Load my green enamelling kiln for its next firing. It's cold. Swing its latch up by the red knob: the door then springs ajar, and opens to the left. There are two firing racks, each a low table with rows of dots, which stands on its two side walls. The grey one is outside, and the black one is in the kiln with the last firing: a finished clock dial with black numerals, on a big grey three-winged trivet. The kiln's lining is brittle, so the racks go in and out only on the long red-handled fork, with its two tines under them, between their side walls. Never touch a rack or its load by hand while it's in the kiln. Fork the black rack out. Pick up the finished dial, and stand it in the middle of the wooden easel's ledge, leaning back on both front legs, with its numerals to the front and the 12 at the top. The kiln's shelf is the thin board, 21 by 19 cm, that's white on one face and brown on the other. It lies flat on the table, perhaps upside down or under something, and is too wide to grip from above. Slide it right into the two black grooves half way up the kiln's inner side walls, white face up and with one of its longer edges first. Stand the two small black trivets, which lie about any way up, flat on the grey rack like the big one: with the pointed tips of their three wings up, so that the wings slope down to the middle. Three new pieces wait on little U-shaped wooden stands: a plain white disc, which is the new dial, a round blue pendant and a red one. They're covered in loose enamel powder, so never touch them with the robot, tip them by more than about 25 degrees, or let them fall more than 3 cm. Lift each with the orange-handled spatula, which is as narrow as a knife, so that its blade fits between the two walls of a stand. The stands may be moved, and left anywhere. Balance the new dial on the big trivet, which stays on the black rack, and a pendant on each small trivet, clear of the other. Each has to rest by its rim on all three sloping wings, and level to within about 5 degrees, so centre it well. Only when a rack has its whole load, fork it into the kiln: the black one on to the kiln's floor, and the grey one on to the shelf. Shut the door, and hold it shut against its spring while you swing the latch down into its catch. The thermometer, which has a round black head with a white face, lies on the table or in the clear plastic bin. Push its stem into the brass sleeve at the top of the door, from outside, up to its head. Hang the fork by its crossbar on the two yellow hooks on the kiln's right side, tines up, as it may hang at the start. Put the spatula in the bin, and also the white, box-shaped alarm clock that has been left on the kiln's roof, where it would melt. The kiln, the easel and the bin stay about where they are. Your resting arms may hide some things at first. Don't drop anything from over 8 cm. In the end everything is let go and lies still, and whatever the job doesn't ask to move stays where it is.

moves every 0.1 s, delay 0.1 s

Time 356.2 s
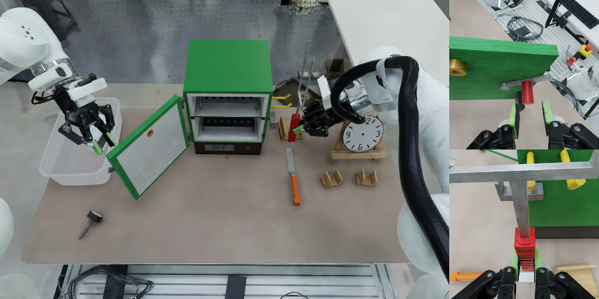C556 R554680392420560501502501600021e587594282 L426653354547566442443472422035e402590280

R497502508
R497500509500501502490
R499500510
R500501510501500502490
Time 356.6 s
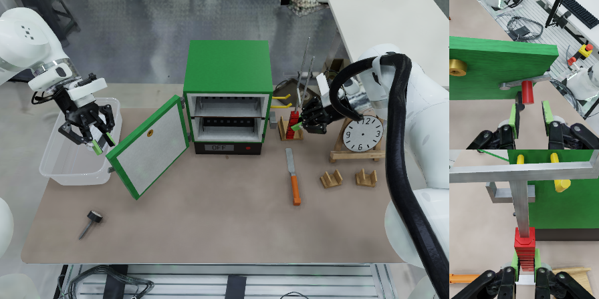C556 R553680395419559501502501600021e585596285 L426653354547566442443472422035e402590280

R497501510
R497500509
R500500506
R501499503
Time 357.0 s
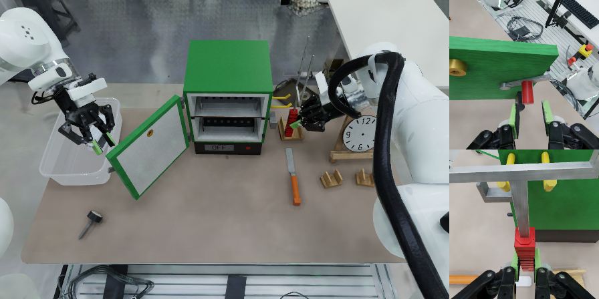C556 R552681397419559501501500600021e583597287 L426653354547566442443472422035e402590280

R501498502
R500499502
hold
hold
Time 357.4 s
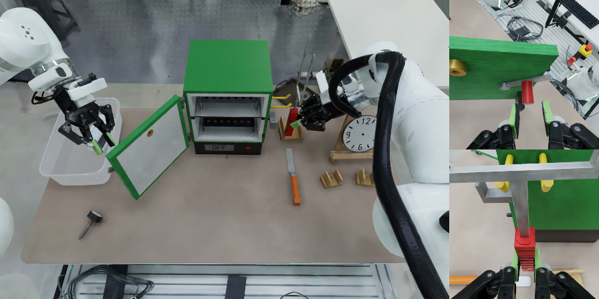C556 R552681397419558502502500600021e583597287 L426653354547566442443472422035e402590280

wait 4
R493501500500500501490
R486502500
R479504501
R479504501500501500490
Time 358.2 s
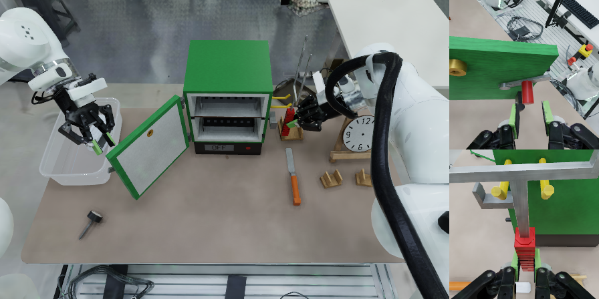C556 R547681398418557502502500600021e582598287 L426653354547566442443472422035e402590280

R487502501
R492503500
R492504500
R490504500
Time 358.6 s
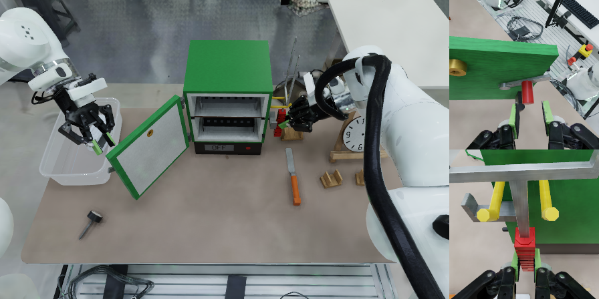C556 R542683398418557502503500600021e580598287 L426653354547566442443472422035e402590280

R494506501
R499506501
R501507500
R499507499
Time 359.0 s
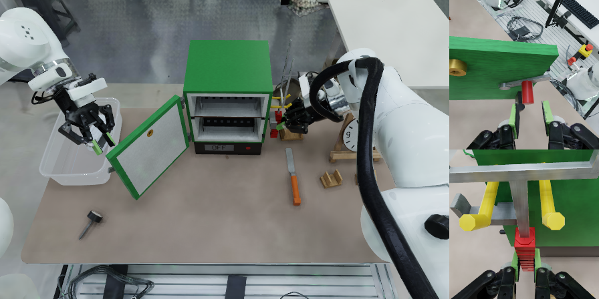C556 R541685398418557503503500600021e579599288 L426653354547566442443472422035e402590280

R499507499
R500506500
R501503500
hold
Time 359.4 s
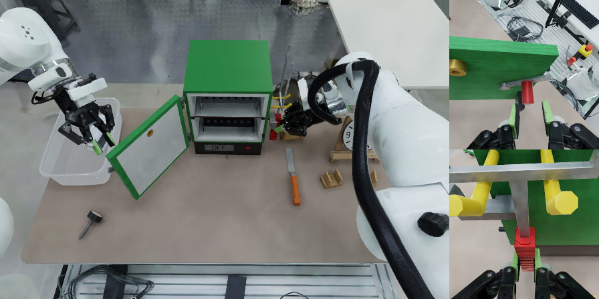C556 R541687398418557503503500600021e578600288 L426653354547566442443472422035e402590280

hold
hold
R501501500500500500518
R501501500500500500518
R501501500500500500518
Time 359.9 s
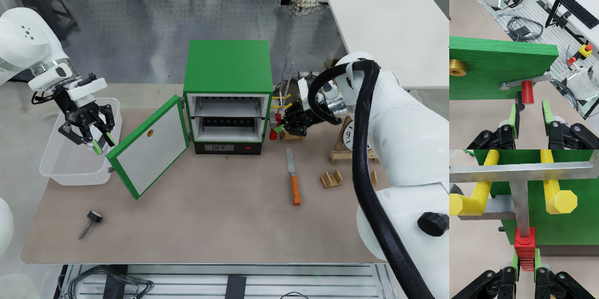C556 R541687398418557503503500600028e578600288 L426653354547566442443472422035e402590280

R500501499500500500511
hold
hold
hold
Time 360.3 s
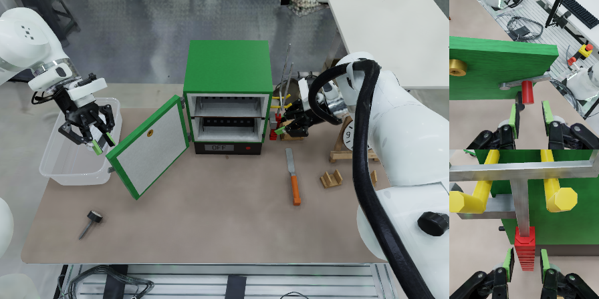C556 R541688398418557503503500600039e579600288 L426653354547566442443472422035e402590280

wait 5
R506496500
R512492500
R517489499
R518488498
R516490498
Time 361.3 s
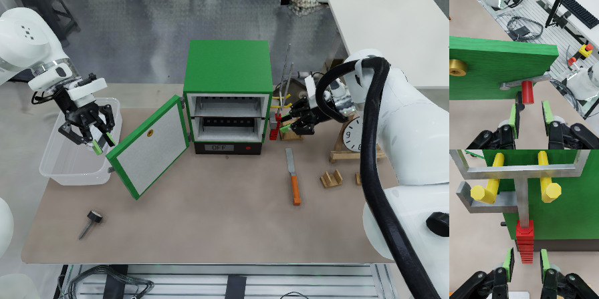C556 R547684398418557503504499600039e581598288 L426653354547566442443472422035e402590280

R514491498
R507495499
R502499499
hold
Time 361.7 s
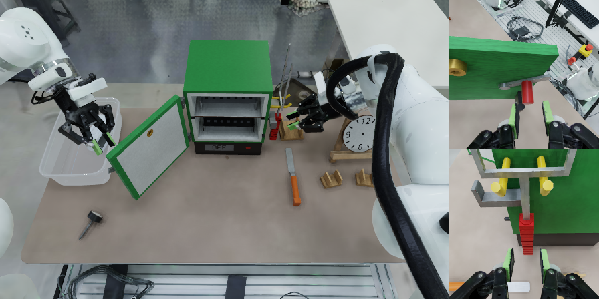C556 R550681398418556503503499600039e583597287 L426653354547566442443472422035e402590280

hold
hold
hold
hold
hold
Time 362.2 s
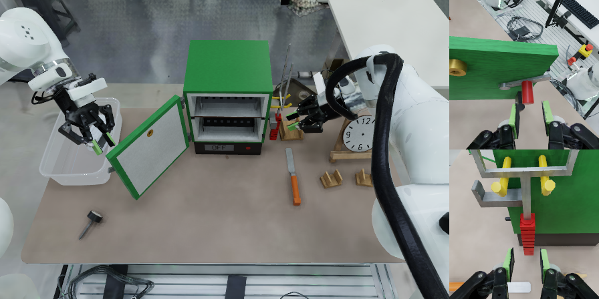C556 R550681398418557503503500600039e584597286 L426653354547566442443472422035e402590280

hold
R504495494 L503504497
R508490489 L507509494
R513481480499502500500 L509512491
R516478476499503499500 L508511490500500501500
R511484479499502499500 L504507493
